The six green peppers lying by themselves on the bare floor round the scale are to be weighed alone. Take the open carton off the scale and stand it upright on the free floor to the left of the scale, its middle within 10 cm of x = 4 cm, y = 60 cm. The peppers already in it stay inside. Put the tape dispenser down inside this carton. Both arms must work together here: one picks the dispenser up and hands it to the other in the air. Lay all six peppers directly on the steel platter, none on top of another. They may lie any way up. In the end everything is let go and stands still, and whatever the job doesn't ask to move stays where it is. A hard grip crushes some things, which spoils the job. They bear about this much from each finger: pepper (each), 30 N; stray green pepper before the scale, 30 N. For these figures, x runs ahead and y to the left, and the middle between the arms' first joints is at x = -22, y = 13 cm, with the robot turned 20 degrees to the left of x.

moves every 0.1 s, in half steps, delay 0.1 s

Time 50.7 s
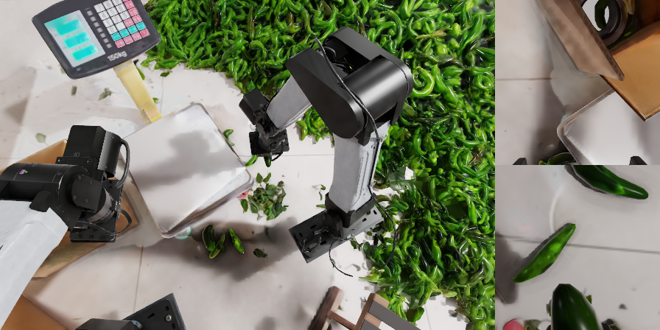C568 R511683334499599516599499513026 L428633276467594509502492600063

R451454482500486500500 L555526491504518502500
R447462480498486499500 L555530496504518500500
R449466481498486499500 L551530498504518500500
R443472483500486500500 L557536500504520500500
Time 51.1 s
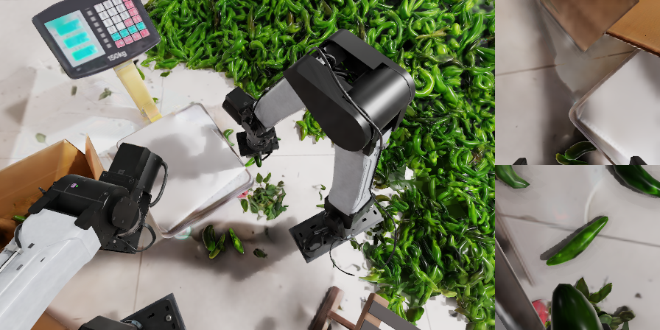C568 R504678332498599515598499520026 L437638273467594511515494599063

R444478481500488500500 L559544501504522500500
R445484479498488499500 L558548498502522501500
R446496482498488499500 L560552499503522499500
R452510480496488498500 L563552502504522500500
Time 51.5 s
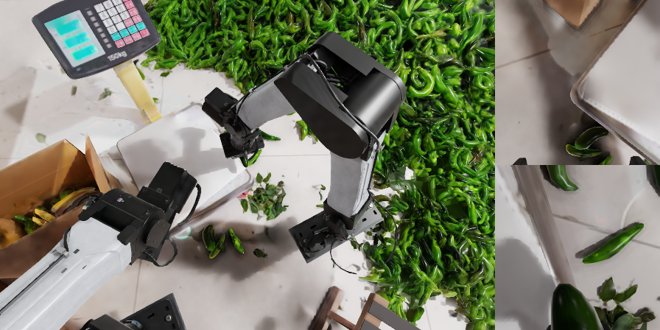C568 R493674331495599516596500529026 L446645271468594514531496595063

R454516479497488496500 L564556503505524498500
R460522482498490499500 L567558503504526497500
R466524488500494500500 L567558503504526497500
R473528492500496500500 L571556505504526497500
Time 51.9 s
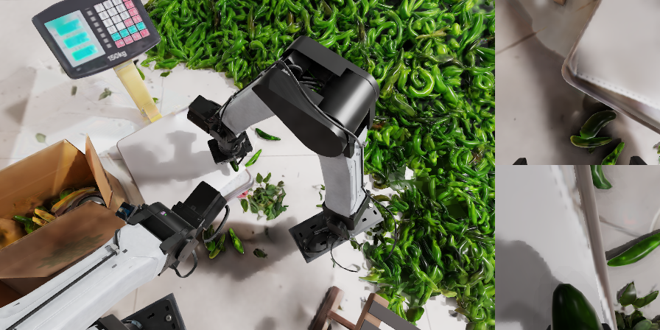C568 R486677328496599514593499537026 L457655269470594518547498588063

R472522496 L571558503504526497500
R472514501 L572560501504528497500
R474510502504498505500 L571558500502528496500
R480504503504498505500 L571558500502528496500
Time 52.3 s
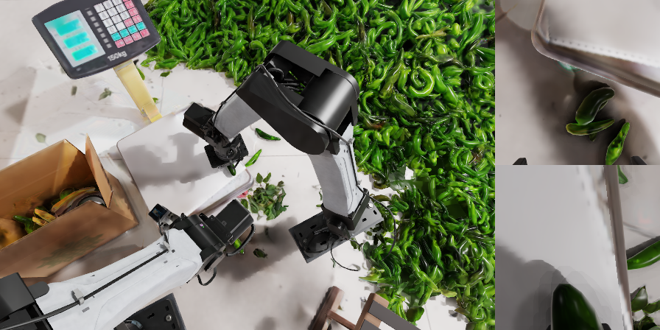C568 R483681326497599513592498538026 L467665268472594522561500579063

R486502501 L572558501502530496500
R487498502 L572554501502530496500
R490498501 L578554504500530496500
R490498501 L579550509501528494500
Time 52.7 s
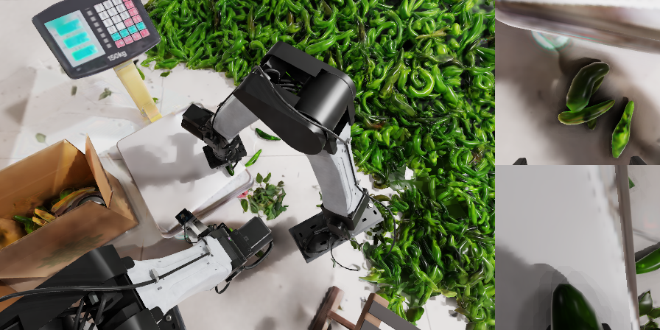C568 R482682326496599513592498539026 L475675266474593524573503569063

R490498501 L577546510502528492500
R493498501 L558532507501520494500
R495500502 L547528505501516494500
L543526505500514496500
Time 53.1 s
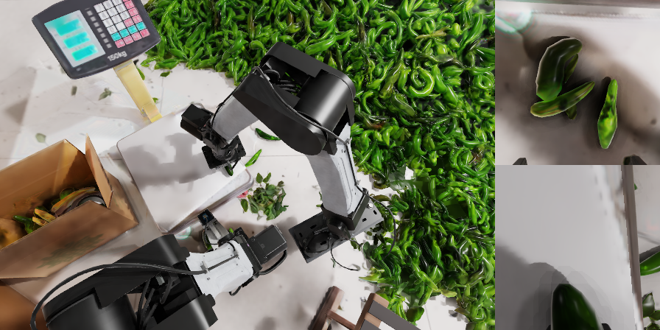C568 R481682326495599514592499539026 L484682266477594527581502559063

L538528502500514496500
L533524502497512496500
L530520503497510496500
L529518505497510496500
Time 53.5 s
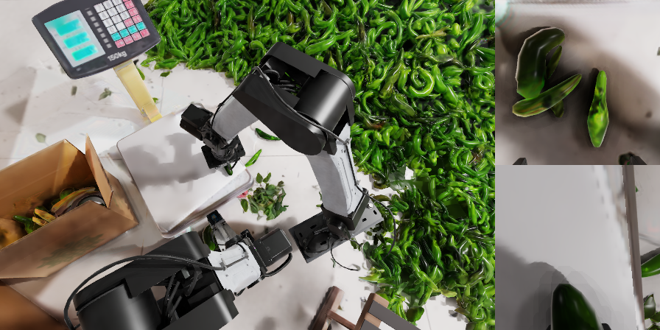C568 R481682327495599515592499539026 L487686266479594528584502555063

L527518501497510496500
L526518498497510496500
L526518498497508496500
L523512499497506496500
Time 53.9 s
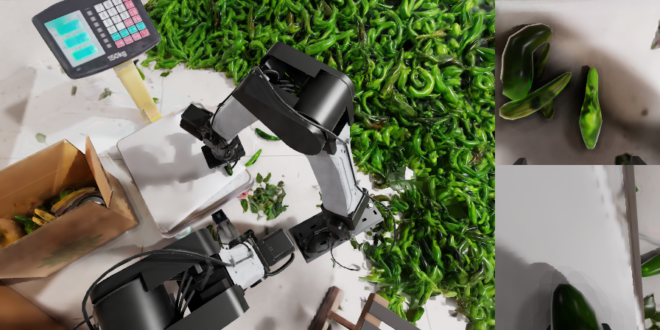C568 R481682327495599515592499539026 L489688267480594529586502552063

L519508499
L515504497
L514504496
L514504496
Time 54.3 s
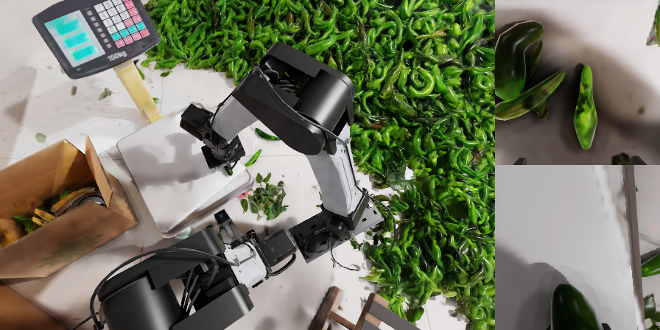C568 R481682327495599515592499539026 L490689267481594529586502550063

L513504498
L511504497
L506504497
L504502497
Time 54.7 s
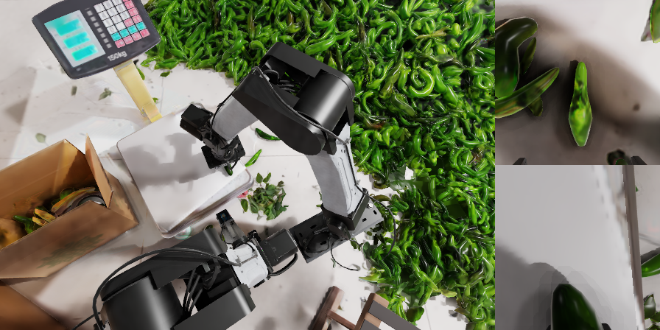C568 R481682327495599515592499539026 L491690267482594529587501550063

hold
hold
hold
hold
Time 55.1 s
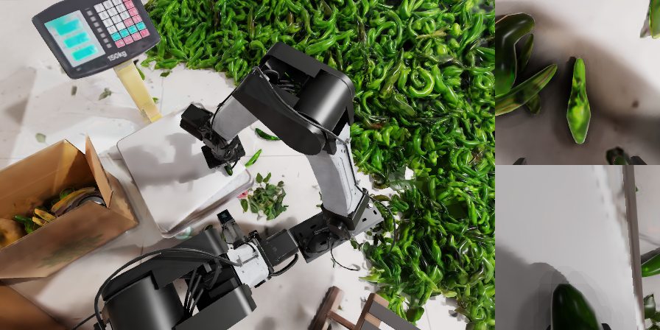C568 R481682327495599515592499539026 L492690267483594528587501549063

hold
R500498500500500500536 L496520503500508500495
R500498500500500500536 L497540505502516501495
R506470506500496500522 L494562511502514501492
R511440509500492500500 L491572513500510500492
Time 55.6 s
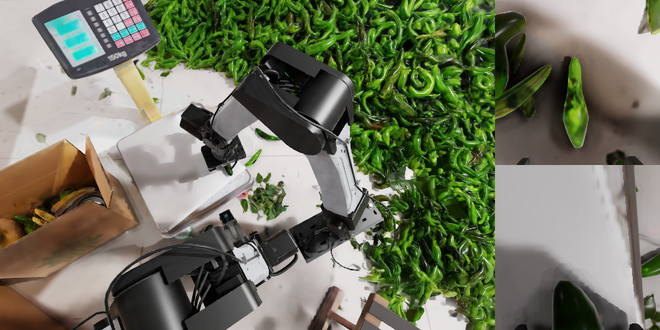C568 R481682327495599515592499539061 L492693267483594529589502546058

R513438509500492500500 L494552515501504498492
R520436522501484503500 L498536520503502495492
R535450533499480502500 L505524523506500494492
R548464533496478498500 L506522522505500496492
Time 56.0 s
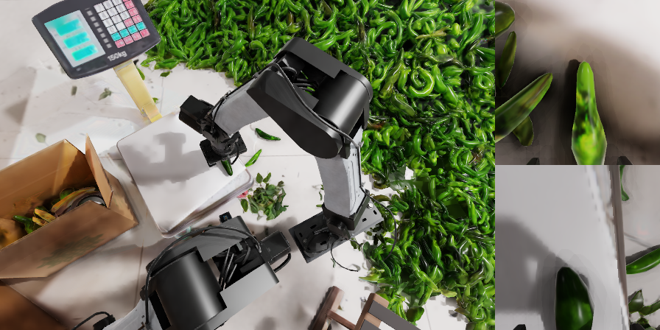C568 R481675328494599515591499542062 L490702267482594528590504543048

R546468528496474500500 L499522518504498497492
R540474522496472503500 L499516515504498497492
R540480519496472503500 L497514514502498496492
R542488519496474503500 L498510512501498498492
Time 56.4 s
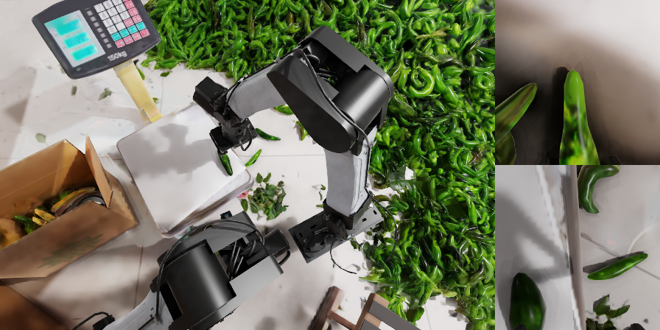C568 R488671336493599515587498550062 L491706269484594529591502542035

R543494517495474502500 L494512511501498498492
R541496516495474502500 L489514508500498500492
R538496519496472503500 L486516504500498500492
R536502518496472503500 L486518504500496500492
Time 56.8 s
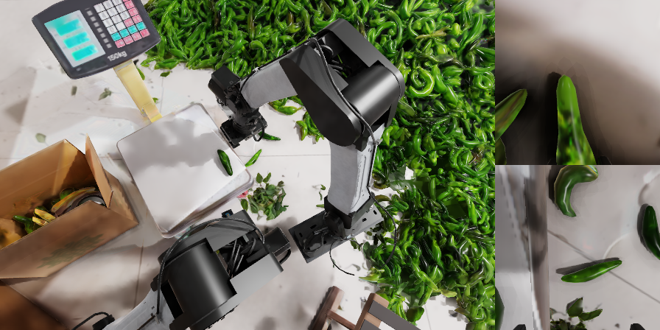C568 R495671341493599514582497558062 L491706270485594530591502541024

R536510518495472504500 L488518505500496500492
R534516517495474504500 L487488499498502499492
R532522516495474504500 L486458497498510499492
R524524506495478504500 L486452497498510499495
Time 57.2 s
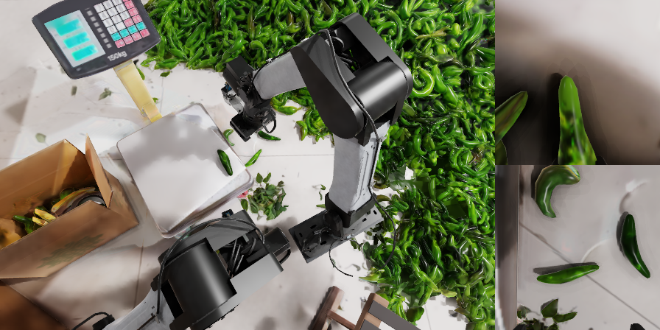C568 R501672346492599513576497565062 L491706270485594530592502540020

R522526505495478504500 L484428507501520498495
R524526506495478504500 L485416519502530496506
R520522504495480504500 L478428515500528500500
R523526508495480504500 L473426520499532502500
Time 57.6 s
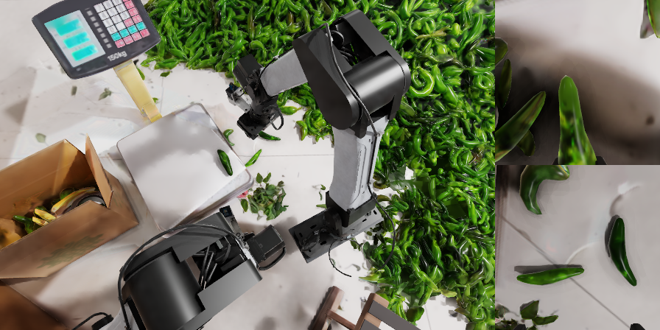C568 R505675349491599512570497571062 L489696271489594531595501531020

R522528510496478507500 L472426519499538502500
R518524508496482507500 L470436513499534502500
R520526513496480507500 L467430518501538503500
R519528515496478507500 L468430521499544502500
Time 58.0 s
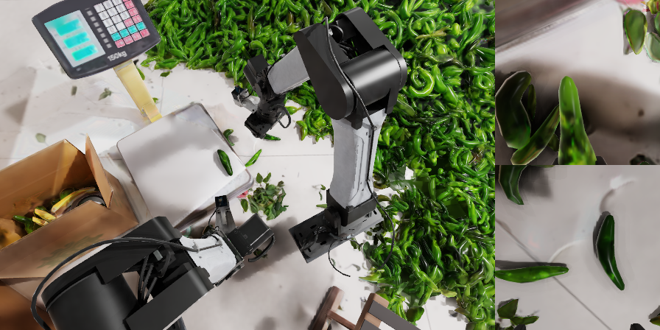C568 R509679352491599511565498576062 L485686274494594532599500516020

R513524514498482508500 L469442515499538502500
R516528520498480508500 L462442523499542502500
R516530525500478509500 L455448523498548504500
R517534528500478509500 L438462534498550504500
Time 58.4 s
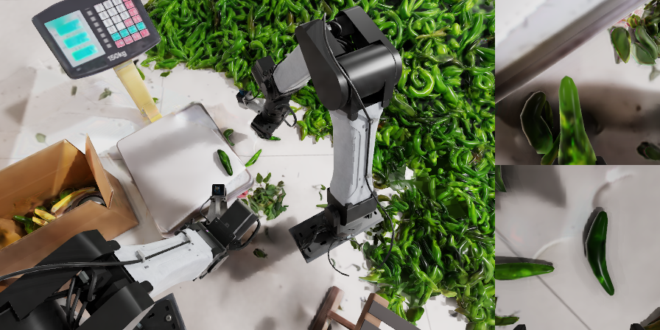C568 R513683353491599509560499580062 L481677278500594533600500501020

R517534523501478507500 L431474542499552502500
R507522516500482509500 L450490529500546500500
R500514512500484509500 L453494531501550498500
R500510509500488509500 L455492539504552497500
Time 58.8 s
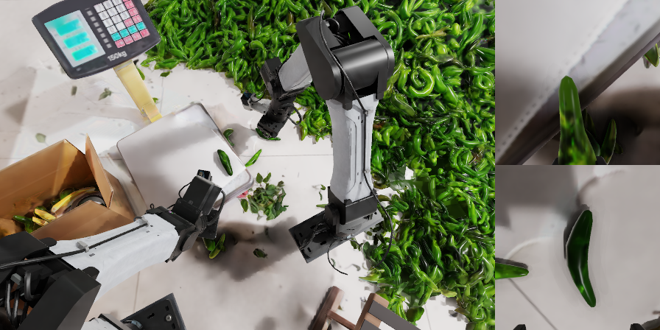C568 R517689357490599508554499584062 L469673284503595530599502483020

R499508506500490509500 L463488542506546494500
R497506501498492508500 L463490550507546495500
R496504498498494508500 L472494551508546493500
R495500497498496508500 L473496549507544495500
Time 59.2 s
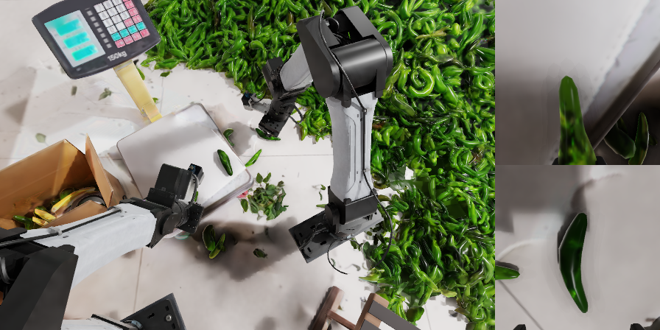C568 R517690359489599508550498587062 L460674289510596526593501463020

R496500495498498508500 L477506538507534495500
R496500495496498507500 L491512529507528495500
R496502495496498507500 L496516523506520494500
R498502495 L499510527508514493500
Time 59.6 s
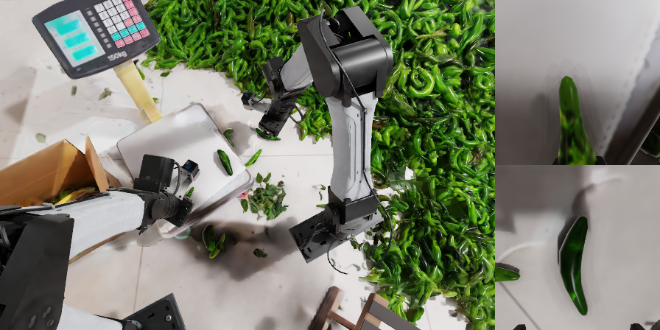C568 R517690359488599508549499587062 L455676293513596524587500451020

R498502495 L500502534511510492500
R500502496 L501500535513508493500
L500500534513506493500
L499502531513506493500
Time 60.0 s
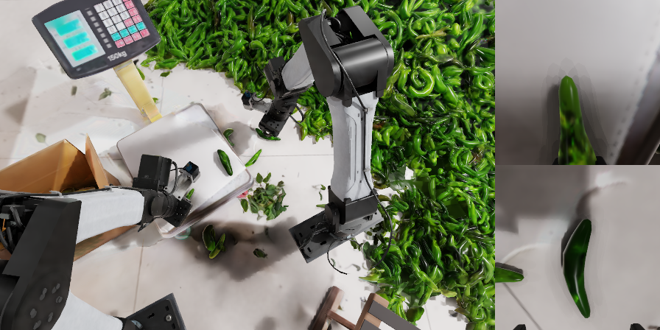C568 R516690359485599507548501587062 L454680293515597521584499445020

L499500531511504492500
L500496530511504492500
L501494530512502495500
L501492530512500495500
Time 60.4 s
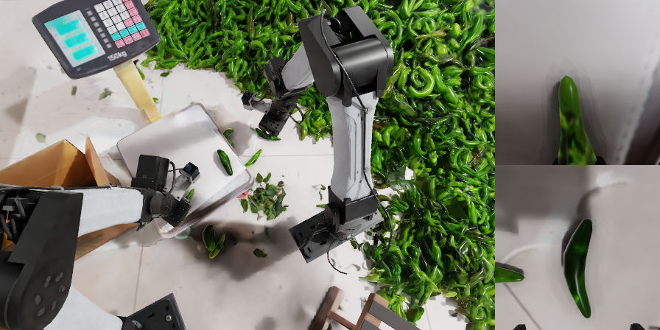C568 R516690359485599507548501588062 L453681293517596521582498443020

L501492530511498497500
L501492530511498497500
L502492529512498495500
L502490529512498495500
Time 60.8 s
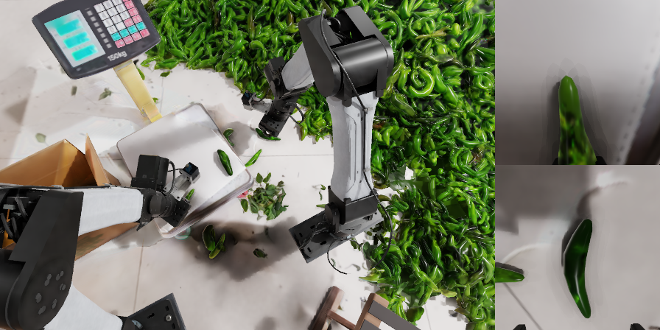C568 R516690359485599507548501588062 L453682293517596520582497443020

L502490529513498498500
L502492526511500497500
L501494514505500498500
hold
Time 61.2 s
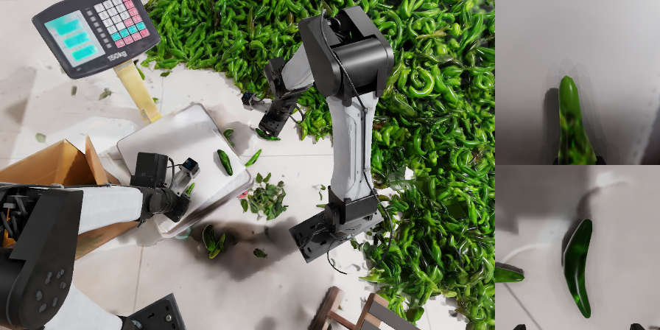C568 R516690359485599507548501588062 L454680298518595526582500443020

L500502488
L501504487
L501502487
L501502487
L500502488
L500502491
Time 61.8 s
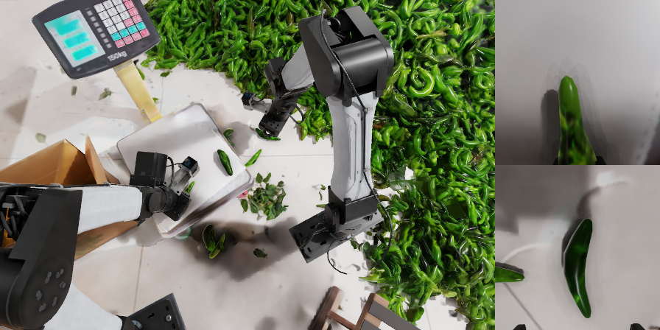C568 R516690359485599507548501588062 L453680298519595526582500443020

L499502493
L499500497
hold
hold
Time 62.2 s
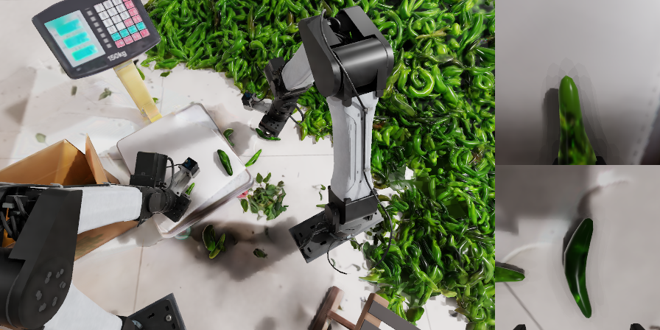C568 R516690359485599507548501588062 L453680297519595525582499443020

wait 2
R495524502500500500495 L500498500502500501540
R489548503500500500495 L500496500502500501540
R484568505501500498492 L506474494501510503533
R479570518504500500492 L512450486502522508510
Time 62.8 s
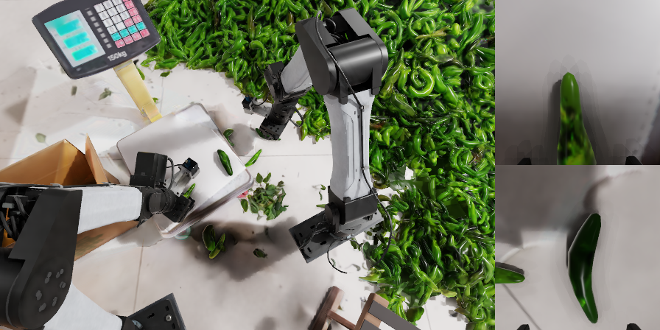C568 R517693357486599505548503587058 L453681297519595525582499443058

R474550531510500503492 L516448484503536511505
R471532541513500505492 L516460484503546515500
R474516538515500506492 L516482479499550518500
R475512532513500505492 L514490478498552520500
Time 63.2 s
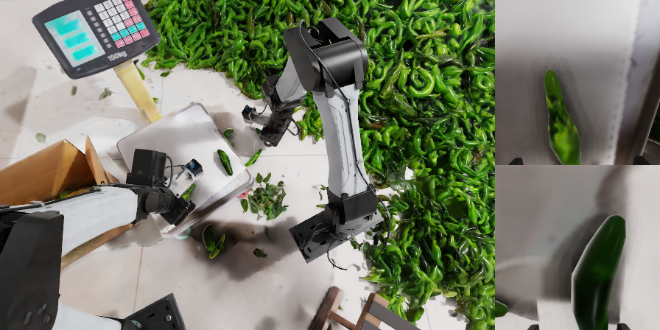C568 R517706356488599502549505587045 L455674294519595523572502431068

R478510527510500503492 L514488483503554520500
R479510522508500502492 L517486486505556521500
R479512521507498504492 L516486488506556522500
R481514514505498503492 L516490488506556522500
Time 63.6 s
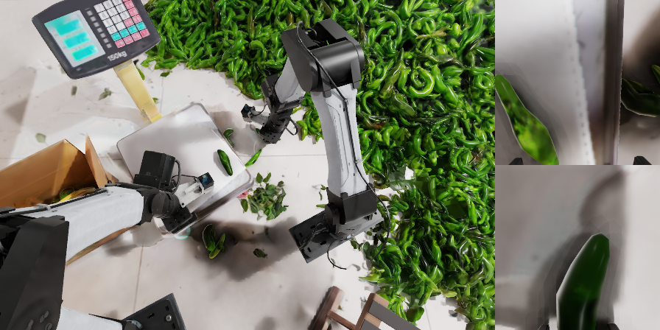C568 R516707358487599505550502587033 L458674290518597516551505414068

R480516512504498505492 L514492487506554522500
R479518509504498505492 L513494489506554522500
R479522505503498504492 L513496489506554522500
R480524503503498504492 L512500486505554521500
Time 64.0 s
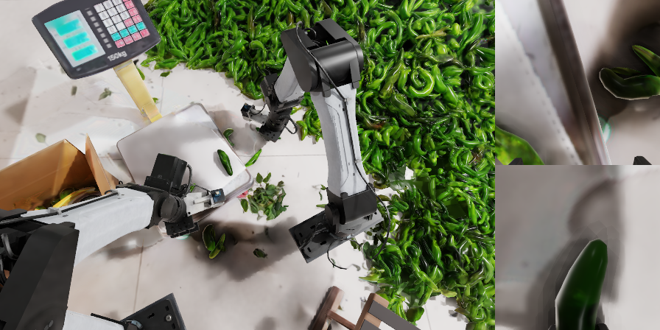C568 R516707360488599506550501587022 L461675286514598513526509404068

R476494498503504504492 L509502487506550519500
R470466493503510504492 L509504487504548518500
R468454492503512504495 L504506489502538517500
R451434489503518504495 L503508486502536517500
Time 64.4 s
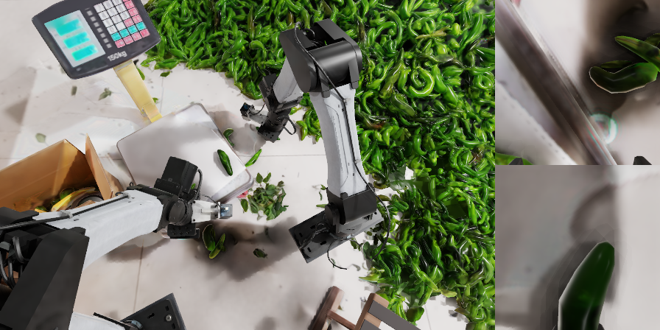C568 R515706358488599506552501585019 L464675285510599512501512401068

R440416501507526504506 L502512483502536517500
R430406503509532505500 L503514481500536516500
R429408497507536504500 L502518480499536518500
R432414490504538502500 L501518482499536518500
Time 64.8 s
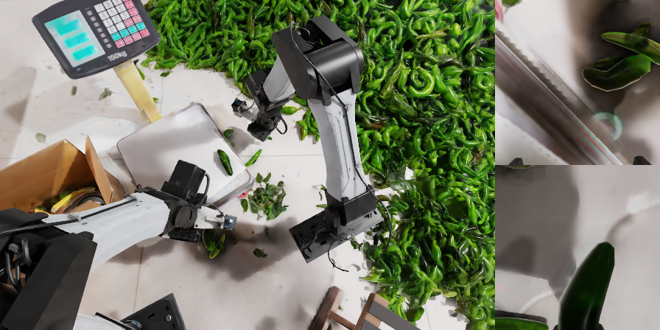C568 R506697356488599508560501580019 L465676283507599512483513402068

R434418487502540501500 L501520482499536518500
R451436498502530501500 L499516486499526513500
R445430504505532503500 L499518486499526513500
R440424506508534502500 L501518487501528514500
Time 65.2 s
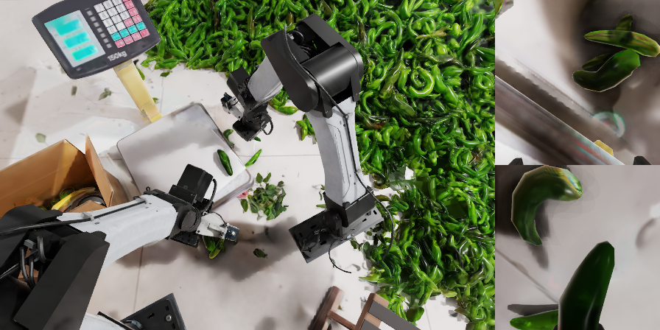C568 R499690351490599507570502571019 L466677281504599511468511406068

R428412502508536502500 L501520485500532516500
R412410497509538505500 L502522483500536516500
R411414496509540505500 L501522485502536517500
R419422494507542504500 L501522485502536517500
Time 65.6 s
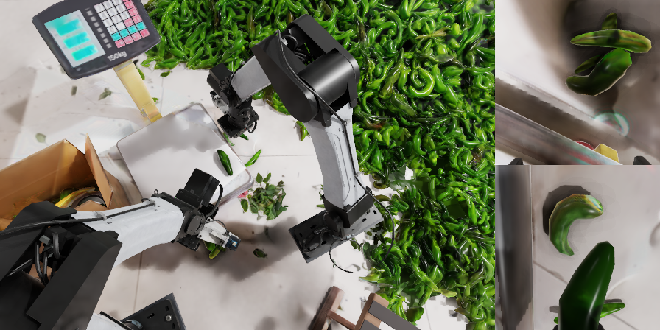C568 R490682350492599509580501561019 L468679280502599510455510411068

R419432490506544501500 L501522485502536517500
R415440488506544501500 L501522487502536517500
R416450486506544501500 L501520487502536517500
R418474480504542500500 L501520487502536517500
